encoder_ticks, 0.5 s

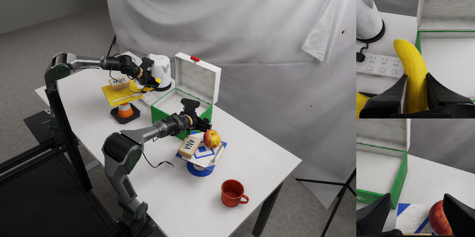R joints -6 83 -54 26 12 -34, 411 -202 228, 79 24 -57, 34 -94 7, 75. L joints -26 103 -84 24 45 -49, 439 142 213, 62 1 -79, 12 -99 8, 25. Camera -230 -798 1037, 49 55 -68, 75 -67 0
1980,2995,1439,2343,2179,1659,75,1748,3214,1098,2324,2563,1493,25

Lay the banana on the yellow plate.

2035,3092,1343,2322,2054,1702,64,1810,3060,1281,2236,2469,1673,14
